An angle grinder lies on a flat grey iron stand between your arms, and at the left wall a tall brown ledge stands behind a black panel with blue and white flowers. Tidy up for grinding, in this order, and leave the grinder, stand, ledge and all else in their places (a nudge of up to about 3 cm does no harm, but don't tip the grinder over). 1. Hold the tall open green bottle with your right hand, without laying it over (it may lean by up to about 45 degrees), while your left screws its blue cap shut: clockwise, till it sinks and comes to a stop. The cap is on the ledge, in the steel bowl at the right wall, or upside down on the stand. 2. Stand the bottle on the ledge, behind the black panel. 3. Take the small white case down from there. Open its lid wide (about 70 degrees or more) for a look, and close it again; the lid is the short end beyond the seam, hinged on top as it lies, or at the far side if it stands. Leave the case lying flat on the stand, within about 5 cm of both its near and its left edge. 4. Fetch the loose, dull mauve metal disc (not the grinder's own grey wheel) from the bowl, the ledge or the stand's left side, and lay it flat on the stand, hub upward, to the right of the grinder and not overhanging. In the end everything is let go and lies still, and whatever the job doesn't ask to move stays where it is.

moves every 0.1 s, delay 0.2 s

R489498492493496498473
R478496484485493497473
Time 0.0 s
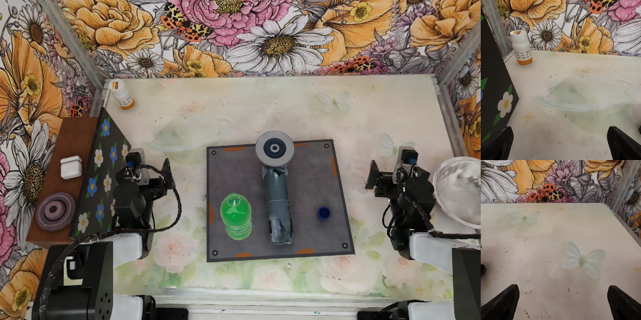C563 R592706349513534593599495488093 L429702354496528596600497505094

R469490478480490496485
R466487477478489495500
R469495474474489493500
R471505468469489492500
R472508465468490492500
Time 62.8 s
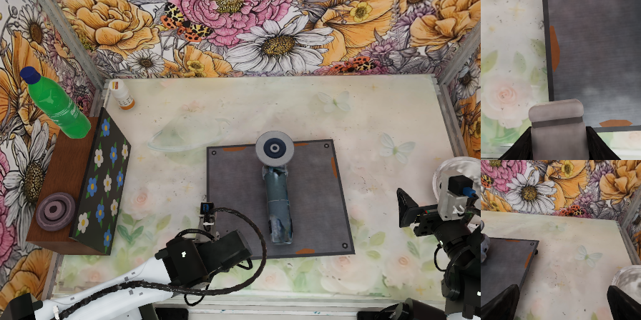C563 R589673319487532594599500513093 L474703295498590543600504497048

L503509510507495500490
L502511508506496501490
L502508508506497501490
L502505508506497501490
L502504509506497502490
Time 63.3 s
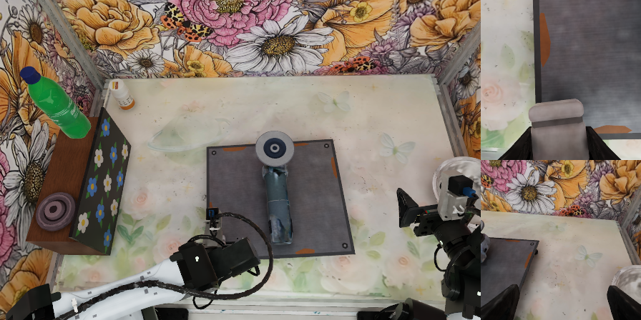C563 R589673319487532594599500513093 L477708294498590544600502501048

L501505508506497502490
L500506508506498503490
L499504507506498503490
L499500508506497503490
L499497509506497502490
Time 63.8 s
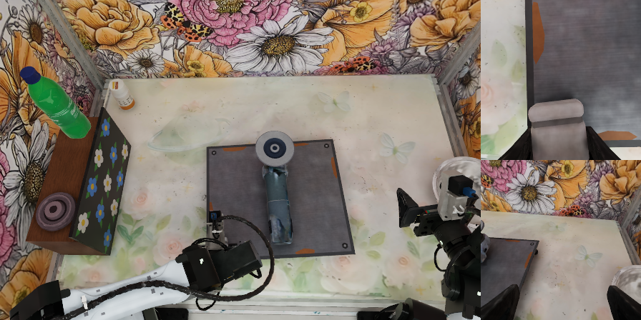C563 R589673319487532594599500513093 L478712294499590544600501501048

L498496509506497502490
L497496508505498503490
L496496508505498503490
L497497507504498503490
L498497505503498502490
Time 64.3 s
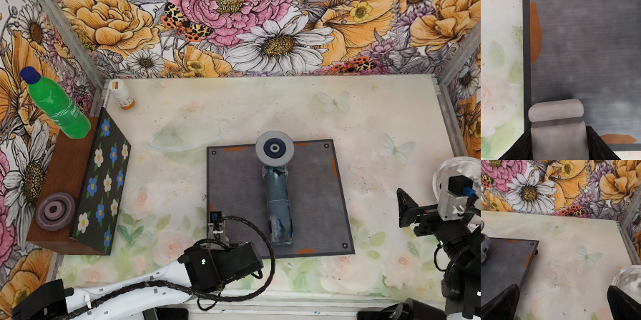C563 R589673319487532594599500513093 L478712295498589546600501502048

L499497503
L500497502
L501497501
L501497500
L502497500
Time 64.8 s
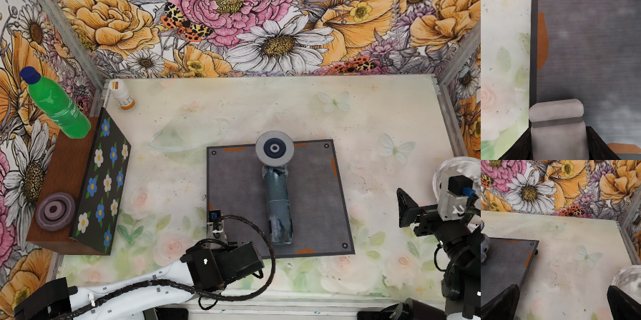C563 R589673319487532594599500513093 L477712296495587549600503504048

L501498500
hold
hold
hold
L501500500500501500523
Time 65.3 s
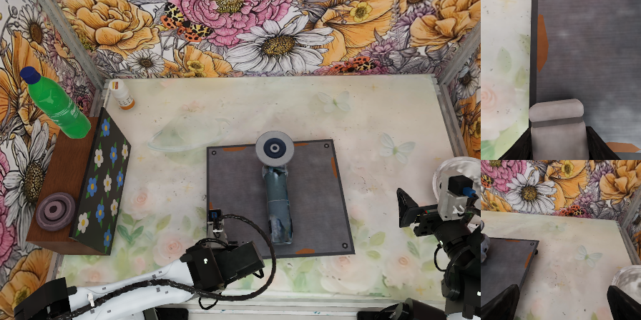C563 R589673319487532594599500513093 L477712296495587549600503504048

L501500500500501500523
L501500500500500500521
hold
hold
hold
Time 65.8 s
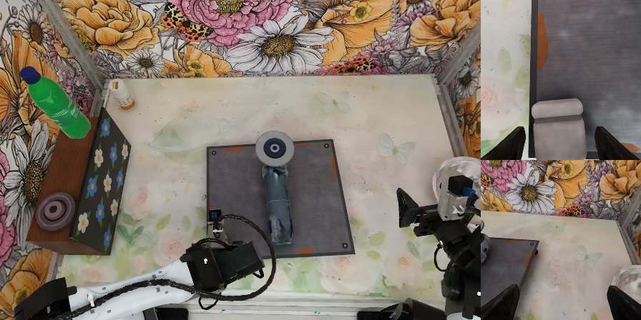C563 R589673319487532594599500513093 L477712296495587549600503504070

L499499501492499499500
L499498503485498498500
L499498503478498497500
L499500499473500497500
L499503493470502497500
L499503491469502496500
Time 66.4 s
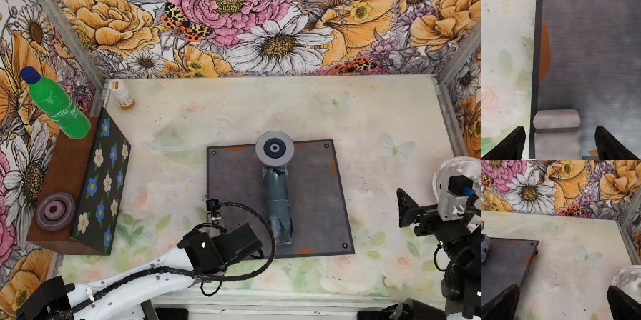C563 R589673319487532594599500513093 L477709300495592539600501510070

L500504490469502495500
L500504490469502495500
L501506489470502495500
L500507489471501495500
L500506488476501495500
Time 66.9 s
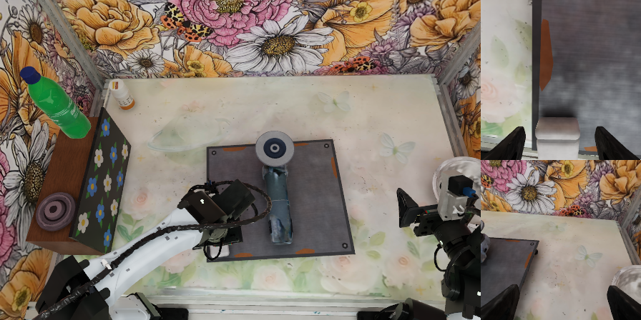C563 R589673319487532594599500513093 L477709303497600509599501514070

L500505489477501495500
L501504489478501495500
L501504491478500495500
L500503489483500496500
L500501487487501496500
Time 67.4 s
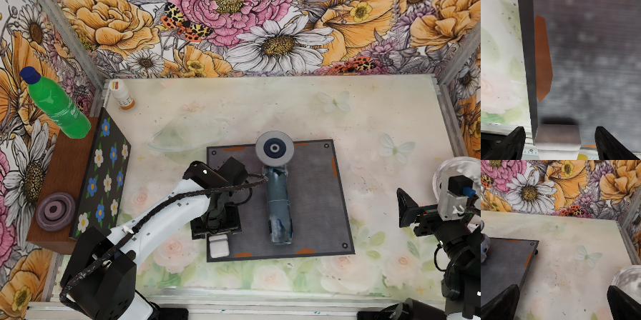C563 R589673319487532594599500513093 L476712304500599484599502515070

L501499486491501497500
L501499488493500498500
L501499490493500498500
L500500490494499498500
L500500492495499499500
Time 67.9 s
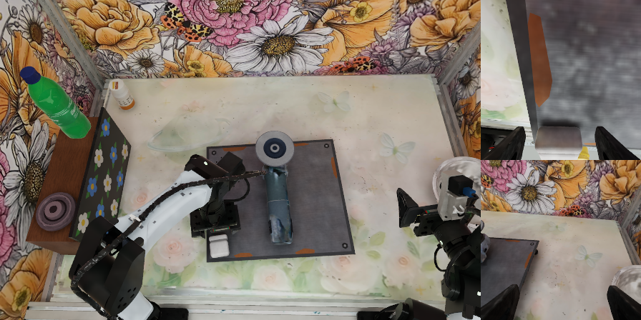C563 R589673319487532594599500513093 L476712304501597477599502514070

L500500494496499499500
L499501495
L499501497
L499501499
hold
